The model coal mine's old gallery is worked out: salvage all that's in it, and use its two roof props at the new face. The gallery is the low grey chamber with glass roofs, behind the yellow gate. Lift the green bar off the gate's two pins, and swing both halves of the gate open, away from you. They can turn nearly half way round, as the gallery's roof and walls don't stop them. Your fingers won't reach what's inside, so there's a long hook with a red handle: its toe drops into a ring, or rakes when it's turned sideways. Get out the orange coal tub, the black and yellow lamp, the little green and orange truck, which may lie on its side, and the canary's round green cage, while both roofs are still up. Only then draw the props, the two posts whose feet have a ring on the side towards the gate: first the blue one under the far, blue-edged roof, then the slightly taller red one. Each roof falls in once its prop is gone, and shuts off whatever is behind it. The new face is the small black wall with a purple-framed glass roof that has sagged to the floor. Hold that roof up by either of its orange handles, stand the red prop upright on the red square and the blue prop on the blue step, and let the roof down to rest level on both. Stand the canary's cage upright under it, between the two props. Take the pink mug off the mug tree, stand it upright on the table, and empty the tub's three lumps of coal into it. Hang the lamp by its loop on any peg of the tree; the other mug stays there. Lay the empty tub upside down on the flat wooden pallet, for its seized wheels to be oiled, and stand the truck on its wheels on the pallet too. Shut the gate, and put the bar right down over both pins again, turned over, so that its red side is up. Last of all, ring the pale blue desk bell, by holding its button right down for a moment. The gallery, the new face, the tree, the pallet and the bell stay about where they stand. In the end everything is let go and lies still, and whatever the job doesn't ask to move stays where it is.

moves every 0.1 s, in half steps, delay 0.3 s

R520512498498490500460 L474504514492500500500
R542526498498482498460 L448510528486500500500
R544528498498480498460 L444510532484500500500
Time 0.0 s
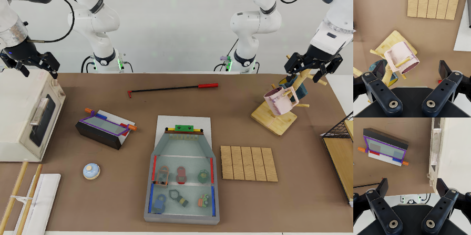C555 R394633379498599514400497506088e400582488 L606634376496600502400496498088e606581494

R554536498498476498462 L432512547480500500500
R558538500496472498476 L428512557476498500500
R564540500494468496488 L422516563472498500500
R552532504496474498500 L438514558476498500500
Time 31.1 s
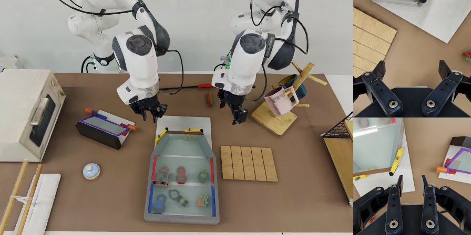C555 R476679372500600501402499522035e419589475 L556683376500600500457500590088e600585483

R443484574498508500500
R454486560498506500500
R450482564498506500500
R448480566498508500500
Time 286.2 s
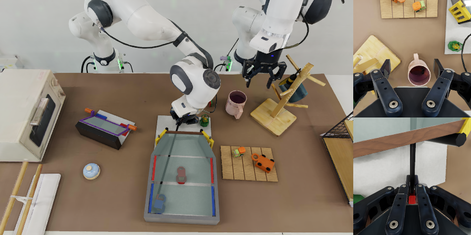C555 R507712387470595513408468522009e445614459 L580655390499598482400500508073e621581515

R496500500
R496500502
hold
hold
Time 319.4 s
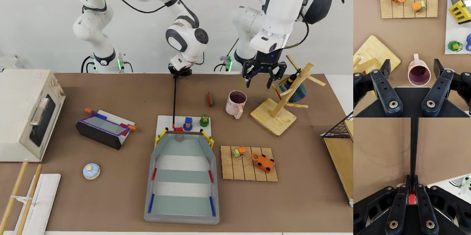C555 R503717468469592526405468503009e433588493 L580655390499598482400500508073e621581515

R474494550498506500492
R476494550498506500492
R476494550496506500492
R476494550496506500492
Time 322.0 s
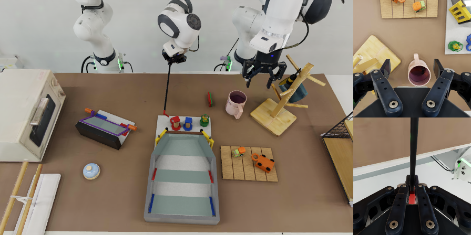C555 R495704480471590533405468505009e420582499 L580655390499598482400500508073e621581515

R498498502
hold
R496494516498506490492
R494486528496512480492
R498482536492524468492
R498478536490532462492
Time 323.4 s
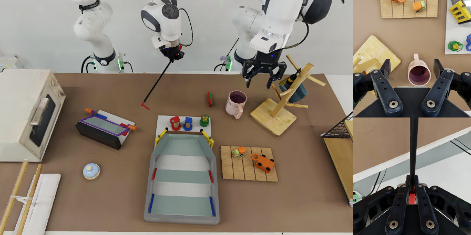C555 R502701478506596528411493546009e404579504 L580655390499598482400500508073e621581515

R564526436492558494492
R566526434492558494492
R568524435492558494492
R570522435492558492492
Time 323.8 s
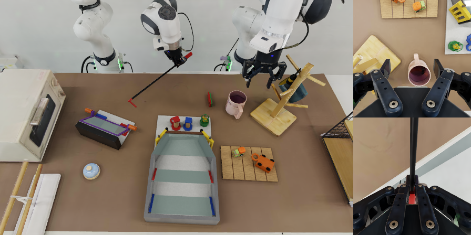C555 R508703471516597521425498566009e406580503 L580655390499598482400500508073e621581515

R574520435492558492492
R574520435492558492492
R577524433492554494492
R575530431492550496492
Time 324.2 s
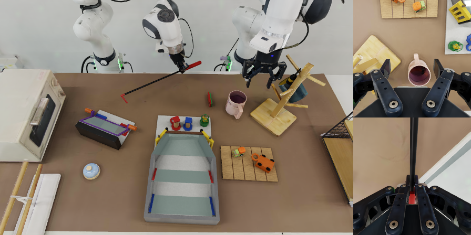C555 R514705462524596511447503585009e411580501 L580655390499598482400500508073e621581515

R560526444494534498492
R558530448494528500492
R554528452494522500492
R550526454494520500492
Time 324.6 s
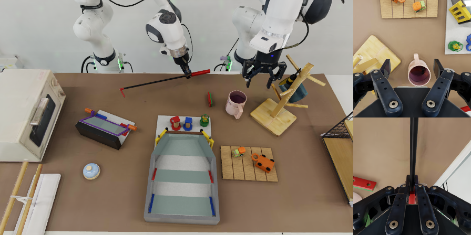C555 R521708454529596502470507595009e417582499 L580655390499598482400500508073e621581515

R542520464494514500492
R532516474496510500492
R526516480496506500492
R522520484
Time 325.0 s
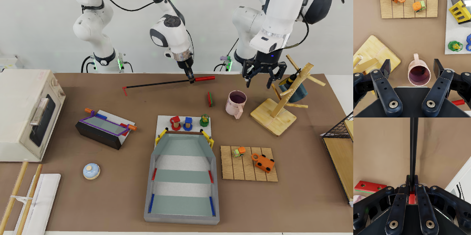C555 R526710450529596499480508598009e422583497 L580655390499598482400500508073e621581515

R522526484
R522530486496502498492
R520530486
R520530488
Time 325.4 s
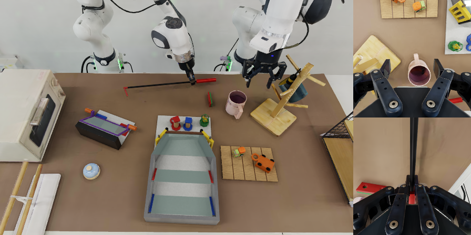C555 R526712449529596498481508598009e424584496 L580655390499598482400500508073e621581515

R520530490
R520530492
R520524494
R520518494
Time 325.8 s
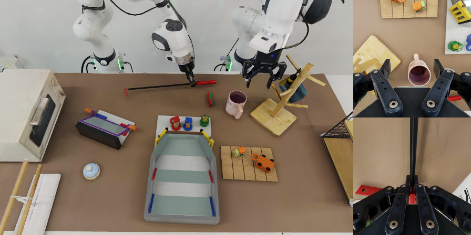C555 R526715448529596497482509598009e427585495 L580655390499598482400500508073e621581515

R520512494
R520510496
R520508496
R520510496
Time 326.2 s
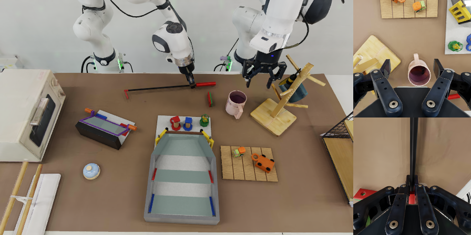C555 R526717448529596497482509598009e428585494 L580655390499598482400500508073e621581515

R518508496
R518508496
R518506496
R518506496
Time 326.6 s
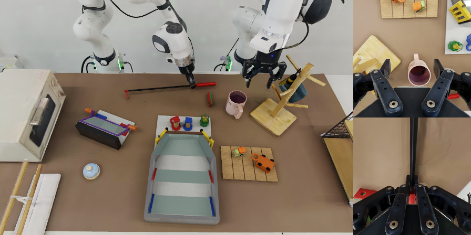C555 R527717448529596496482509598009e428586494 L580655390499598482400500508073e621581515

R518506496
R518506496
R518506496
R516506496
R512506496
R506504498
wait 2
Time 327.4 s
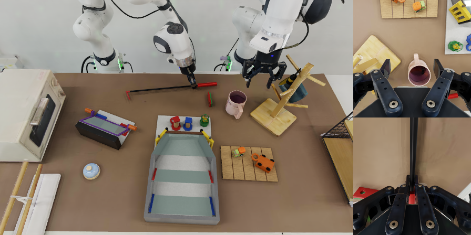C555 R529717448530595496482509598009e429586493 L580655390499598482400500508073e621581515

R498498502
R496498502
R496498502500500498540
R496498502500500498540
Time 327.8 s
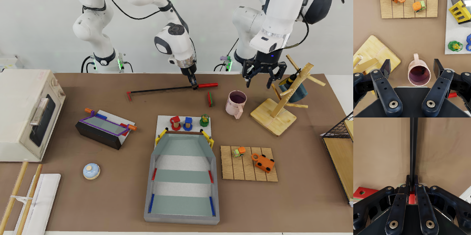C555 R529718447530595496482509598009e430587493 L580655390499598482400500508073e621581515

R496498502500500498540
R494500502500500500540
R492500504500500500534
R492500504500500502522
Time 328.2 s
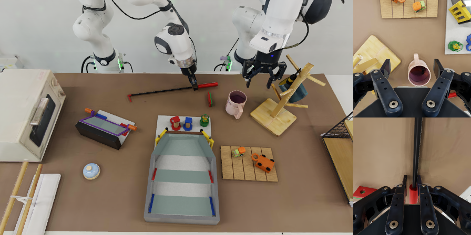C555 R530718447531595496482510598031e430587493 L580655390499598482400500508073e621581515

R492500504500500502510
R492500504
R492500504
R492500504
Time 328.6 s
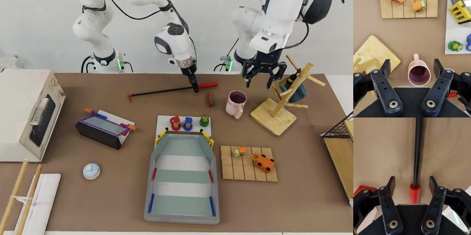C555 R530718447531595496482510598065e430587493 L580655390499598482400500508073e621581515

R492500504
R492500504
R492500504
R492500504
R486478504
R478456506
R470424502500500502500
R464398500498498504500
R472406486492488514500
R484424474488480524500
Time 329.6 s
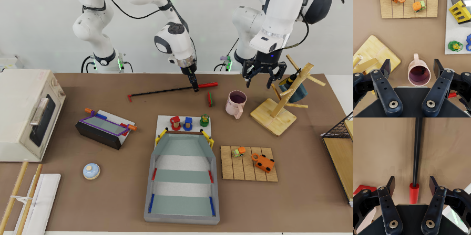C555 R529715447530595496481510598065e427585494 L580655390499598482400500508073e621581515

R504448462484474530500
R522466450482472534500
R534478442480470536500
R542486440480470538500
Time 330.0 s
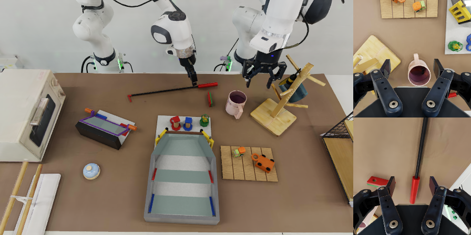C555 R525702445521598493471513595065e421583496 L580655390499598482400500508073e621581515

R546492438480468538500
R548492438480468538500
R548492438480466540500
R548490438480464540500
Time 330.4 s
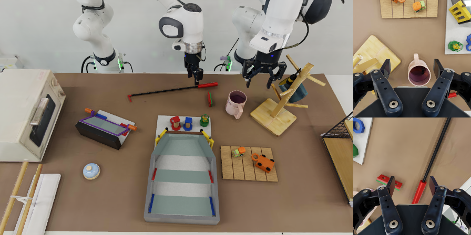C555 R526697437504599484454516588065e425585495 L580655390499598482400500508073e621581515

R546488438480464540500
R546488438480464538500
R544492438480464538500
R544494438478462538500
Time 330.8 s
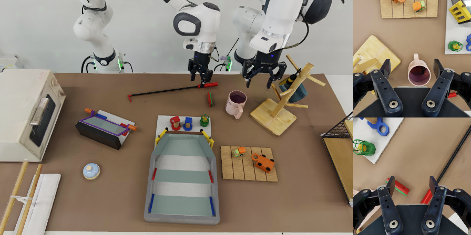C555 R530695429488596473438514577065e435589492 L580655390499598482400500508073e621581515

R542500438478462538500
R540504440476462536500
R538514440474462534500
R534520440472462532500
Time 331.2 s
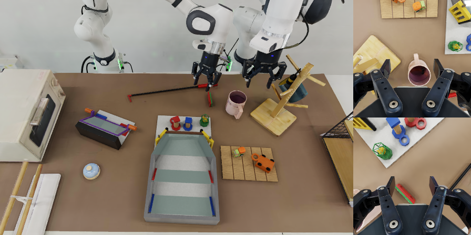C555 R534692420477588459423509563065e443594491 L580655390499598482400500508073e621581515

R528530442472462528500
R526534450476466522500
R524536458480468516500
R520528474488478512500
